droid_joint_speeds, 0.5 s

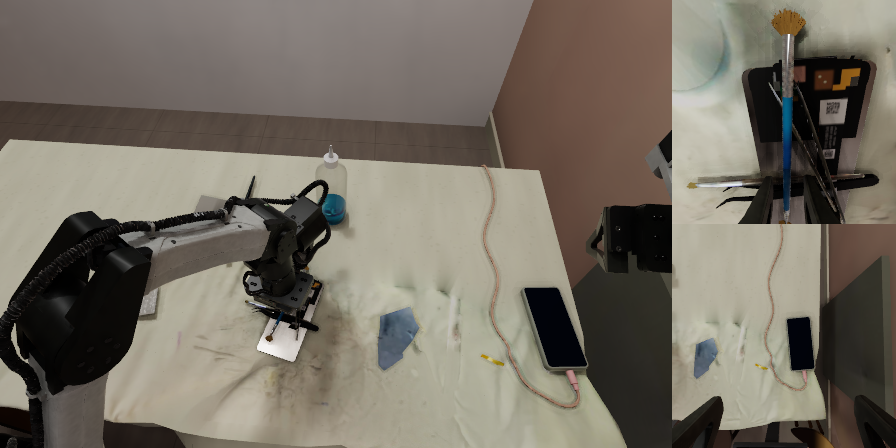R joints -12 78 99 -83 -6 -11, 283 -353 323, 48 0 -88, 1 -100 1, 94. L joints -34 119 83 -54 0 -17, 318 95 25, 0 -1 -100, -29 -96 1, 22. Camera -5 -27 716, 60 5 -80, 8 -100 0

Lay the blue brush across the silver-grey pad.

[0.00, 0.00, 0.00, 0.00, 0.00, 0.00, 0.00, 0.00, 0.00, 0.00, 0.00, 0.00, 0.00, 0.75]
